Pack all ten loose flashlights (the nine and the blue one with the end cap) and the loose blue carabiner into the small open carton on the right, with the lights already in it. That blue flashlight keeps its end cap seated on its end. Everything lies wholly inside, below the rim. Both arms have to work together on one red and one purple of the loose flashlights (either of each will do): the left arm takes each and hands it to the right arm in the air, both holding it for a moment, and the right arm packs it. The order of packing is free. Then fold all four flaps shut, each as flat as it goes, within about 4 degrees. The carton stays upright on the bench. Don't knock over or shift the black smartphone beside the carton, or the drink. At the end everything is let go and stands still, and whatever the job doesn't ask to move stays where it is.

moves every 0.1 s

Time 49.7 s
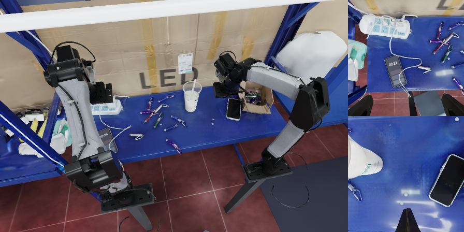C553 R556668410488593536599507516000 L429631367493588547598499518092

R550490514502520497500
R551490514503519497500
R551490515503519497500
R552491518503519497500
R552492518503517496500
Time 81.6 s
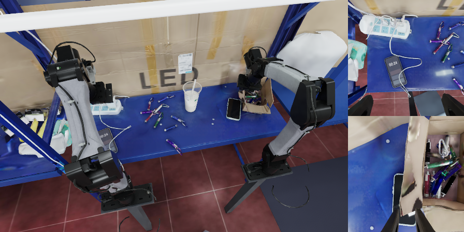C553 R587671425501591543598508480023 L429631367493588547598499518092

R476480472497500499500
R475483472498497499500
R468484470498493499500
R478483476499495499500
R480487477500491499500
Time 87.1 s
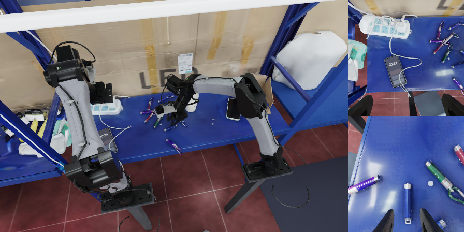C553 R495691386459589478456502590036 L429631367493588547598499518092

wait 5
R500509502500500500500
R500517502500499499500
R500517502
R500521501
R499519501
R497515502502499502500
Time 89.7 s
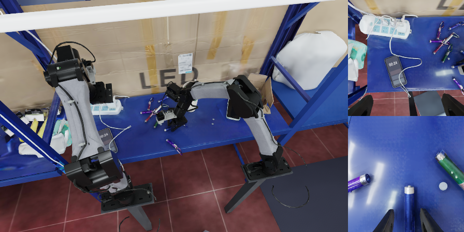C553 R495702385461589477456504590036 L429631367493588547598499518092

R499502501
hold
hold
hold
hold
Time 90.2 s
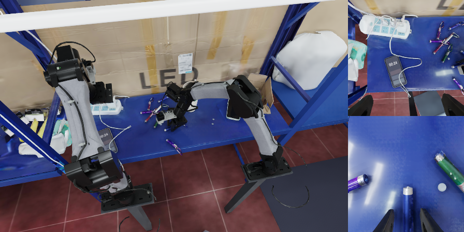C553 R495703386460589478456503590036 L429631367493588547598499518092

R501500500500500500463
R501500500500500500463
R501500500500500500484
R500500500500500500489
R500500500500500500489
R500500500500500500489
R506488497
R511477495
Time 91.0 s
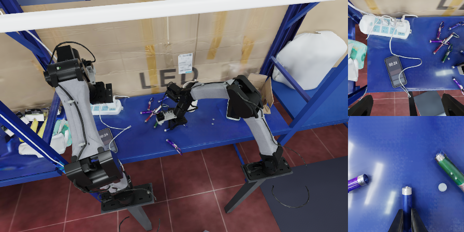C553 R495703385460589477456503590012 L429631367493588547598499518092

R523457492500503500490
R532436491500507500490
R537429499500515501490
R537432510501523501490
R539449514499528499490
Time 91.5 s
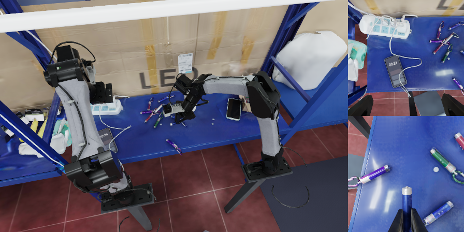C553 R504686385456588482465501594012 L429631367493588547598499518092

R540463515497531497490
R539468514497532497490
R538464515498533498490
R537460516499533499490
R537459517500533499490
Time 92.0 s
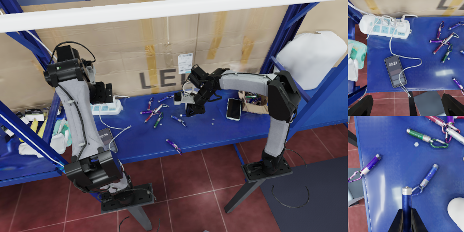C553 R517678390454588495499505600012 L429631367493588547598499518092

R538461517500534499490
R540464516499534498490
R541468515499534498490
R542470515499534498490
R544475515499534498490
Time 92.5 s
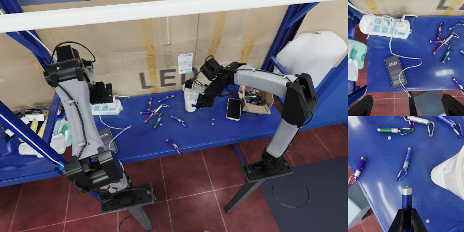C553 R528669396456589509534507594012 L429631367493588547598499518092

R544478515499534499490
R544482515500534499490
R543485514500534499490
R542486514501534499490
R541486515501534499490
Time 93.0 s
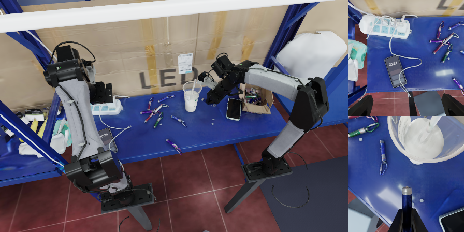C553 R541668401463591520565509576012 L429631367493588547598499518092

R541485516502534499490
R541485516502534500490
R542485515502535500490
R542485514502535499490
R542485514503535499490
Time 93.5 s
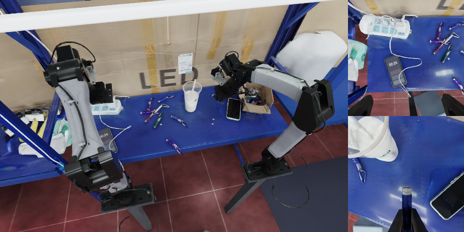C553 R553668407473592530587510548012 L429631367493588547598499518092

R542486513503534499490
R544486513503535499490
R544485513503535498490
R545485512502535498490
R545484512502534498490
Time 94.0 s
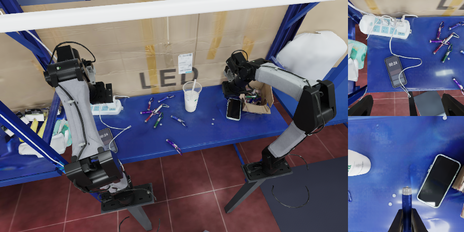C553 R566669412487593535599509514012 L429631367493588547598499518092

R548484515503534497490
R551484519504533495490
R541484517504526495490
R542487518504520491490
R544489519503515488490
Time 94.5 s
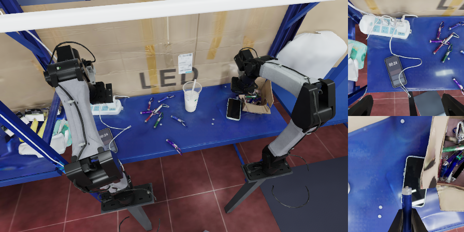C553 R579669417501593536599505486012 L429631367493588547598499518092

R550489522503513486490
R543487518504511487490
R543487518503507485490
R545486519503504483490
R552487523503504481490
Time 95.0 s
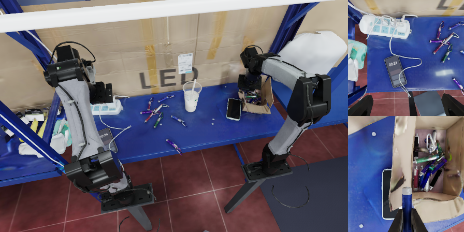C553 R593671424515593534597493476012 L429631367493588547598499518092

R545487518503503483490
R541485519504502484490
R536483521505501485490
R536482523506502485490
R534482522506502486490
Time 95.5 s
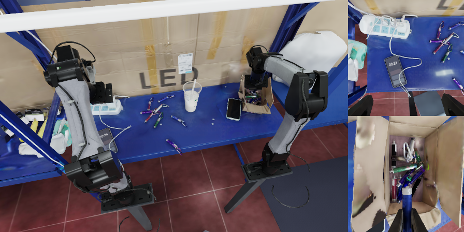C553 R605674428528591530595479477012 L429631367493588547598499518092

R530481520507502487490
R525480518507502489490
R523479517508503490490
R521480517507503491490
R521480517507503491490
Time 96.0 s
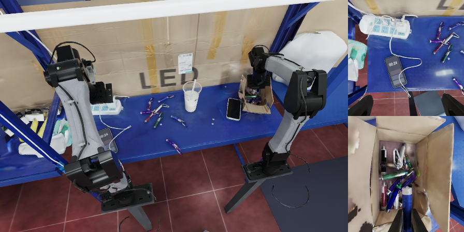C553 R610674430533589530594473478012 L429631367493588547598499518092

R521480516507503491490
R521480515507503491490
R520480514507503491490
R517480514507503492490
R514479513508503493490
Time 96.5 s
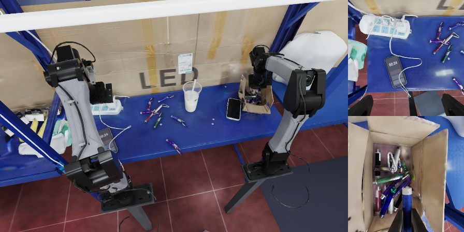C553 R613675432536588530593469479012 L429631367493588547598499518092

R513479512508504494490
R513479511508504494490
R513479510507504494490
R511481509506503495490
R508486506505503497490
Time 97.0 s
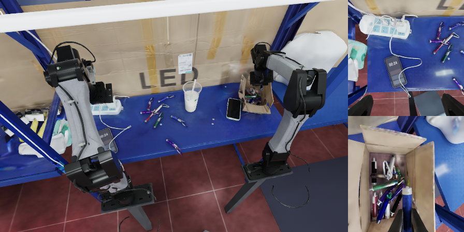C553 R615671434540585534591467475012 L429631367493588547598499518092

R504493502503502498490
R502497500
R500498499
R499498499
R499499499
R499499499
R499499499
R499499499
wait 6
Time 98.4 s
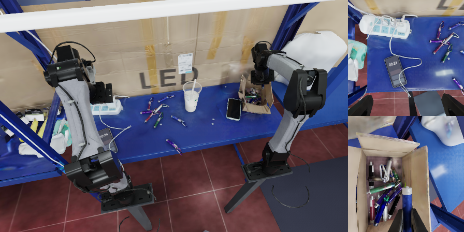C553 R616670435542584535590466474012 L429631367493588547598499518092

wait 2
R499502499
R499502499
R501511503
R503521507
R505533512499499501490
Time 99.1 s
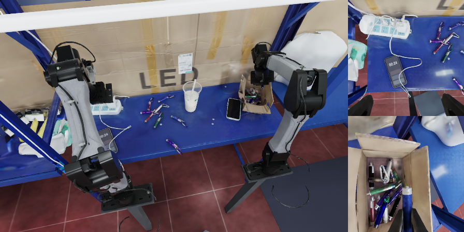C553 R617671435542583536590466473012 L429631367493588547598499518092

R507542516
R507547519497498500490
R504541515496497500490
R503537512496496500490
R503532509497497500490
